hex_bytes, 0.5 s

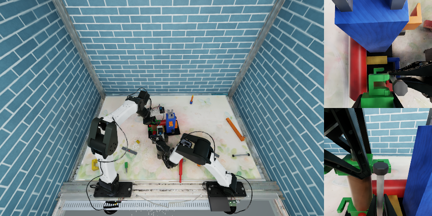R -27 770 461, -12 2 99, 99 2 12, 7. L -51 722 490, 50 87 7, 13 1 -99, 36. Camera 861, 0 77 64, 100 1 0

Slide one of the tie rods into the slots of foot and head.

7F9802831800800800FFF7FA7F87FD800800800FFF
